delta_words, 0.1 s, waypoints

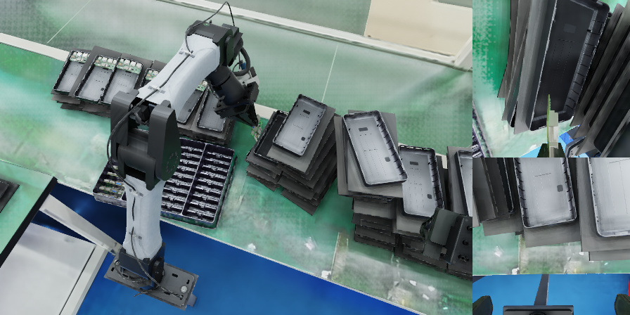R 340 453 116, 15 89 43, 94 0 -34, 92. L 45 589 438, 54 81 -22, 80 -58 -17, 6. Camera 758, 0 87 50, 100 0 0

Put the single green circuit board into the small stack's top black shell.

R right 0 L right 31 up 8 away 6 tipaway 2 cw 7 tipright 5 close 6
